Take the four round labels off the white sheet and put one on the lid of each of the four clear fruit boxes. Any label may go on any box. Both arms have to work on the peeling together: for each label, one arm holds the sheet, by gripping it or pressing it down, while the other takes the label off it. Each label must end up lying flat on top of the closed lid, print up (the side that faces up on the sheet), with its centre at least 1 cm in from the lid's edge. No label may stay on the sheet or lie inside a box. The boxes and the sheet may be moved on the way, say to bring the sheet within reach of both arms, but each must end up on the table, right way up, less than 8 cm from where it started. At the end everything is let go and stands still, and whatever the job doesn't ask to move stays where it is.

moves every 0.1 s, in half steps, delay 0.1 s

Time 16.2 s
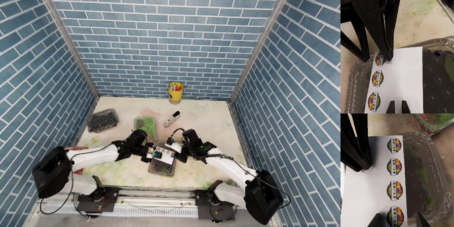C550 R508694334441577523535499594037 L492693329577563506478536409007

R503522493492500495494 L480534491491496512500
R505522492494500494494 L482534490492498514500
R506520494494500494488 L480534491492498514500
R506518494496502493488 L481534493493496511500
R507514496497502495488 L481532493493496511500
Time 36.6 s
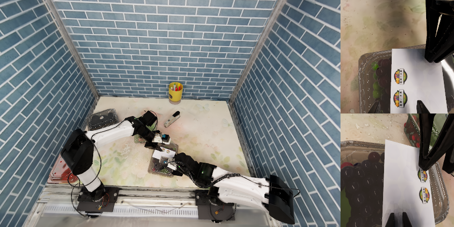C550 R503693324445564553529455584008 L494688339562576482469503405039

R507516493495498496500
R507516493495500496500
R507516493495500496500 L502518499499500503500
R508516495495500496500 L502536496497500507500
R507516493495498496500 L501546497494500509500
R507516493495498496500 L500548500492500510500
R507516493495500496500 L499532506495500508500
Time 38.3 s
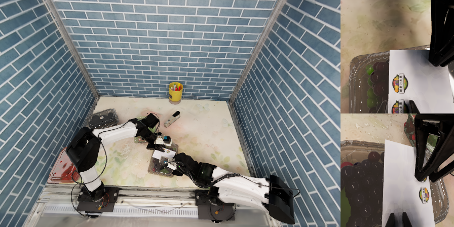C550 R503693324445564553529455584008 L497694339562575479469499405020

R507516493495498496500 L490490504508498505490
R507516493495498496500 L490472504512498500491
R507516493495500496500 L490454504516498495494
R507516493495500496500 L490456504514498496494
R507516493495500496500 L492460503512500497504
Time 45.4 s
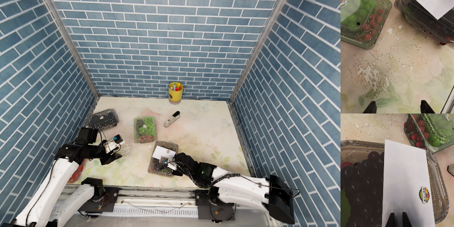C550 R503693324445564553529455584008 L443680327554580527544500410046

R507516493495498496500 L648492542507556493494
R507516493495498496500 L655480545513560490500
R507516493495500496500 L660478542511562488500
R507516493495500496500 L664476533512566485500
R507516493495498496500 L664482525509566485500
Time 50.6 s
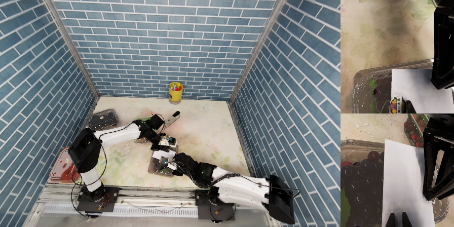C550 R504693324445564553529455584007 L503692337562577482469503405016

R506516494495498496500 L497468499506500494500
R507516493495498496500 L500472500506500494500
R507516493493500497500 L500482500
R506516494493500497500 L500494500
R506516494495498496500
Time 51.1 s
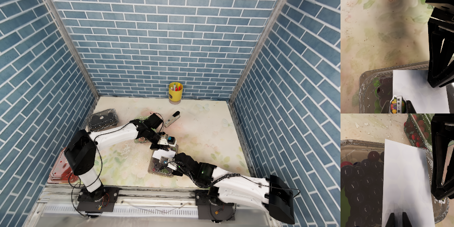C550 R504693324445564553529455584007 L502688337564575484469506405016

R507516493495498496500
R507516493495498496500
R507516493493500497500
R504500495498500504500 L485494521497498499507
R501484497502498511500 L470490540493496500500
R498468497505498516500 L451482568490492499500
R496458498507498519500 L438474593486492497500
R484458508488502507521 L429488598483496496500
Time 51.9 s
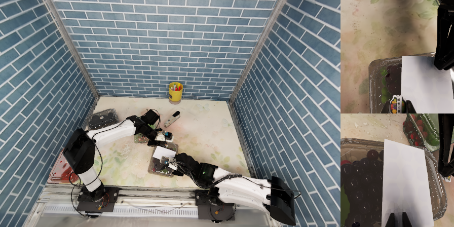C550 R505693324445564554530454584007 L497685344564575487474505404016

R467456518469504496521 L427504590482502497500
R450450526453506489535 L434516569483506499500
R441454523443506488523 L445518555486510497500
R440454516441508492535 L461514536489510497500
R438458510439506493524 L471510525491510496500
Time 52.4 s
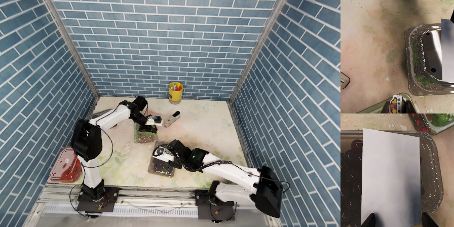C550 R505691329467585540529469590055 L483685364565575487479501402016

R435458510443506500532 L486508508490508495500
R433460513450508507520 L496508500491506494500
R437462513474506523510 L502508496491506494500
R436466511493502535500 L502508496491504494500
R439464512505500539500 L503508498492502495500
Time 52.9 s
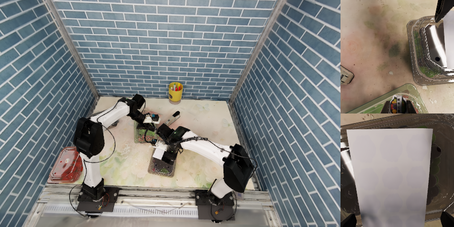C550 R504693330487599508533497594091 L480685367564575485476501403016

R434460520511500540500 L504508500492502495500
R430452527515500543500 L503508501492502495500
R431452529515500543500 L501504502493500497500
R429450530516500542500
R429450530516500542500 L500496500
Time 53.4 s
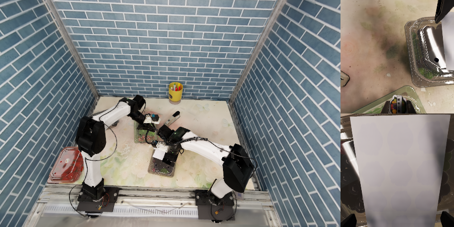C550 R504694328486599504533500594091 L480686367566573481475498403016

R434454529516500537500
R442462531516500533500
R452472530515500524500
R461478529513500518500
R471482525511500514500
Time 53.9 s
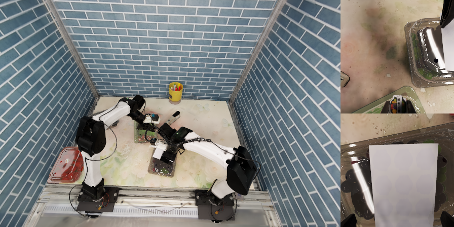C550 R499691329475597507534502594091 L480686367566573481475498403016

R479486520508500509500
R489492512505500504500
R496498505
hold
R504504500
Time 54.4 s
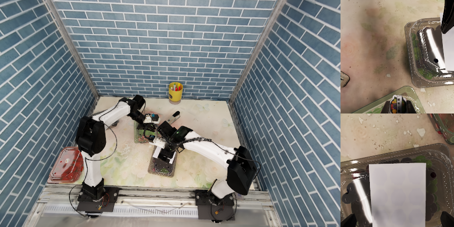C550 R496688332469594511533499594091 L480686367566573481475498403016

R504504500
R504504500
R504504500
R503504498
R503504498
R504504500
R504504500
R503504501
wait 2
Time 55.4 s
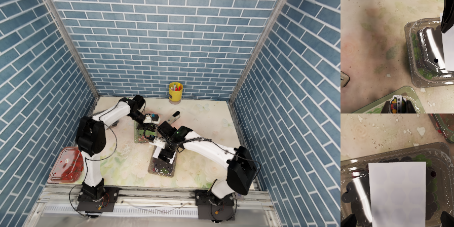C550 R496688332470595511534499594091 L480686367566573481475498403016

hold
R498522501499500494500
R497540502495498489500
R498550501495498484500
R497548499496498486500
R496536498498498489500
R496530498499498491500
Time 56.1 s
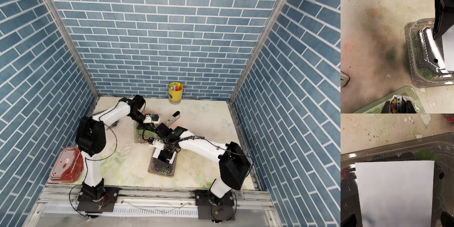C550 R497695332477597508534500594091 L480686367566573481475498403016

R498532497497498492500
R500534496497498492500
R502534496497500492500
R502534496497500492500
R502536496497500492500
R502536496497500492500
R501536494497500492494
R502536496497500492494
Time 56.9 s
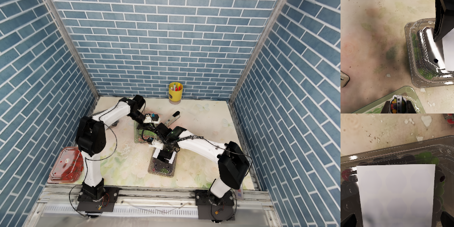C550 R496695332477597508533500594091 L480686367566573481475498403016

R504536495499500491488
R505534497499500491488
R506530499499500494488
R509524499499502494488
R507508503502502499492
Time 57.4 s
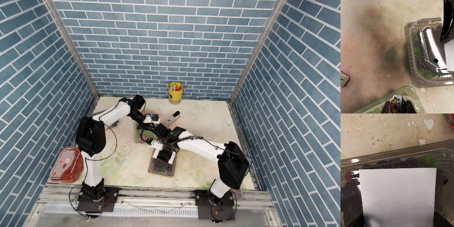C550 R495695332476597508532500595073 L480686367566573481475498403016

R503490505503500505493
R500474504505500511494
R498460504508500516494
R498460504508500516504
R496468500506500513500
R496484498504498510500
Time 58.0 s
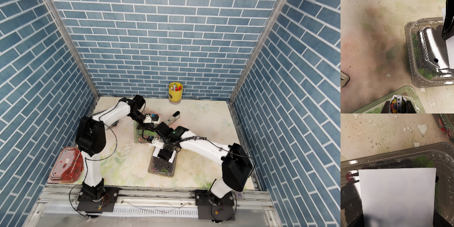C550 R495691333473596511533499594072 L480686367566573481475498403016

R496492498500498507500
R496492498500498507500
R496492498500498507500
R496492498501498506500
R498494497
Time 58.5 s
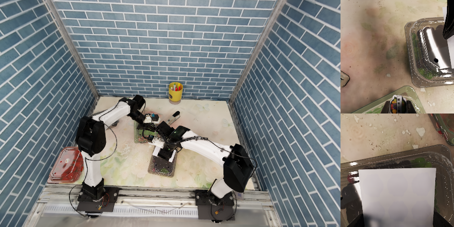C550 R495690333471595511533499594072 L480686367566573481475498403016

R500498496
R502504496
R501506497
hold
hold
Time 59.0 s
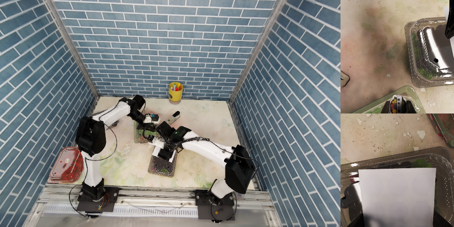C550 R495689333469594512533499594072 L480686367566573481475498403016

hold
R517482513497502492508 L500500500500500500508
R532462525494504487500
R561454549493526485500
R582462567493548485500
R598492564489566486500
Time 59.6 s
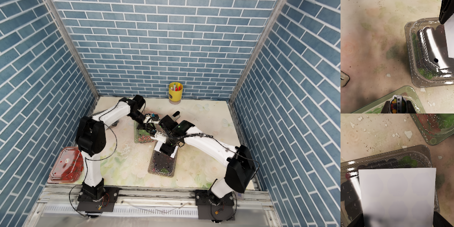C550 R500682341471595515542499591073 L480686367566573481475498403016

R599504561490578487500
R591504559493584493500
R584502559496588493500
R582500560497592495500
R579500559497594495500
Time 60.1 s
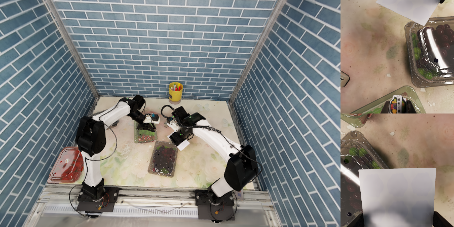C550 R517682351482596520577501564073 L480686367566573481475498403016

R578498562498594497500
R578500565498594497500
R578502565498594497500
R578502565497596495500
R580500564497596495500
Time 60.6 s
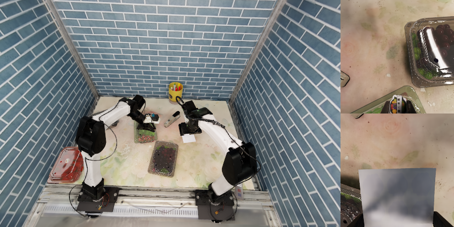C550 R533682364495597525600503507073 L480686367566573481475498403016

R583500562499596494500
R586502559499596494500
R588504558497596492500
R592506561496596493500
R595510561496596493500
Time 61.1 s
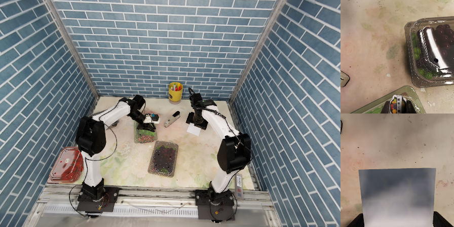C550 R547681377508597524588505452073 L480686367566573481475498403016

R587544549496594493500 L510488478501502502500
R578576539495590492500 L520478457502504503500
R547616515494572490500 L535482417505506504500
R525640506496556490500 L549494382505508504500
R514634503500538488500 L556510366503508505500
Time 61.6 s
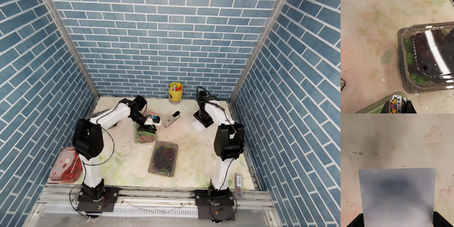C550 R559696384517597515555503416073 L484683355564574480472498404016

R512616511503528489500 L560518376505504504500
R514582527507518489500 L552524409507500503500
R518562529505512490500 L542528431507496503500
R521546522504508491500 L532532464506494501500
R523542514501506490500 L522536479504494500500
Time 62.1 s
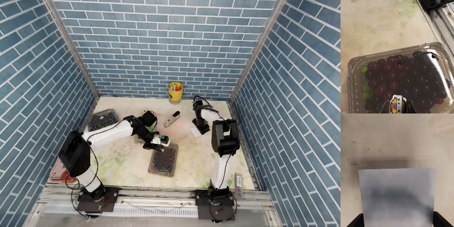C550 R559711386518597515547505412073 L494686332560577477466499406016

R520540502496504490500 L515532491504494500500
R520544495494504490500 L512528493503496498500
R521546489492504491500 L510522496502498499500
R519546486492504491500 L507522500
R518542487492504491500 L504522502499498503500
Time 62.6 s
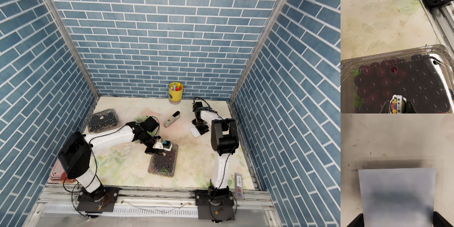C550 R559715387518597516546506411073 L496690331560577479468500405016

R516538488493504493500 L502530499
R515534491493504493514 L501530497496500505514
R517530489493504493500 L501530497496500505508
R515524491492504491515 L500528496496500505532
R515520491490504492507 L500528496496500505526
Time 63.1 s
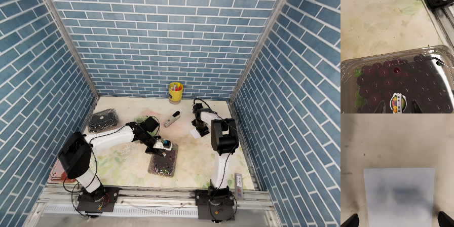C550 R559717387518597517546507411087 L496691331561577480469500405032

R515510493492502491500 L500522496498500504516
R514502496491502489500 L500518496
R513488502493504488500 L501504497502502499500
R513478506494504487500 L501488497505502497500
R512458493491504489500 L501460497502502499505
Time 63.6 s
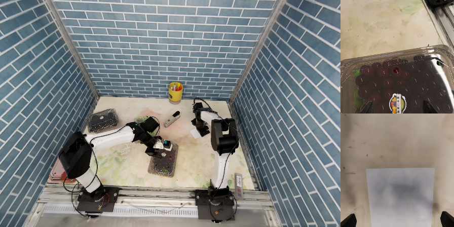C550 R559714388518597517546507411091 L496691331560577480469500405053

R513442475486504490500 L498432497498502504505
R515426463486504490500 L494408494499502503524
R514410458491504489500 L489402490499502503522
R513412461494504490500 L478428480498502504524
R513420468496504490500 L476446480496502505514
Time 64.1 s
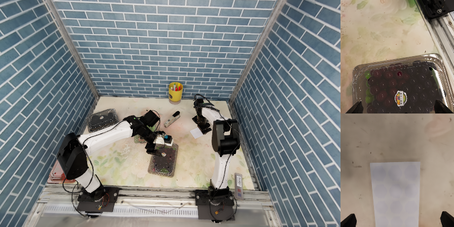C550 R560703384519597513546503411091 L496677332560577480469500405084

R511450477496504490500 L481468484496502505507
R509472480495504489500 L488480491
R510484486496504490500 L492486495
R509484492498502489500 L496488498
R510484494499502491500 L499488498
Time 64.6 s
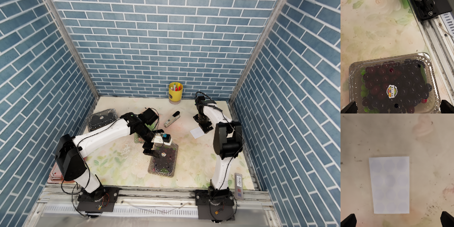C550 R560699382519597512545502411091 L494675330558578478469496405091

R510484494499502491500 L500488500
R510484496499502491500 L501488502505502497500
R507486500501502494500 L501490502
R506490501 L500492500
R503496501 L500496500
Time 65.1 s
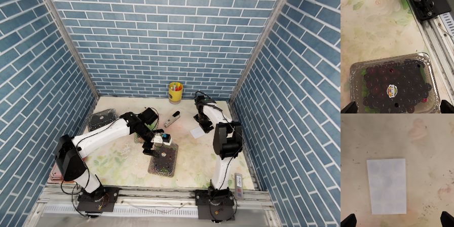C550 R561697382523597511545500411091 L494673330558578478468497405091

hold
hold
hold
hold
hold
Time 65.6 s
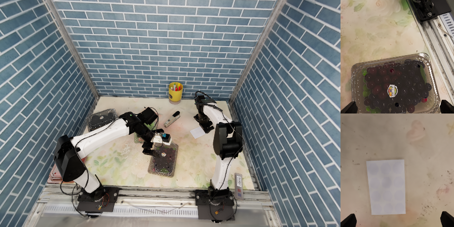C550 R561697382523597511545499410091 L494673329559578478468498405091

hold
hold
hold
hold
hold
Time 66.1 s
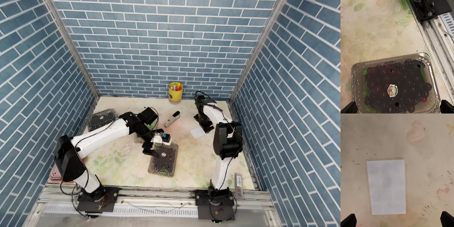C550 R561697382523597511545499410091 L494673330559578479468498405091

hold
hold
hold
hold
